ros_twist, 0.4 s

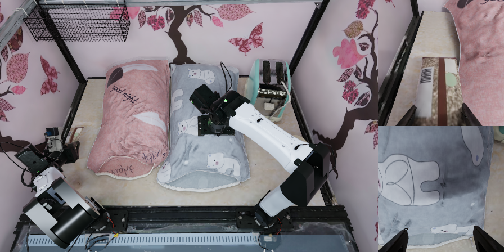R 261 -126 207, 36 -3 -93, -1 -100 3, 77. L 268 444 112, 88 1 -48, 4 -100 5, 49. Camera -175 -39 869, 57 1 -82, -1 -100 -2

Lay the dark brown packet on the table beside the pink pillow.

right_twist: {linear: {x: 0.000, y: -0.001, z: 0.000}, angular: {x: 0.00, y: 0.00, z: 0.01}}
right_gripper: {position: 0.078}
left_twist: {linear: {x: -0.022, y: 0.074, z: -0.114}, angular: {x: -0.01, y: -0.05, z: 0.08}}
left_gripper: {position: 0.006}
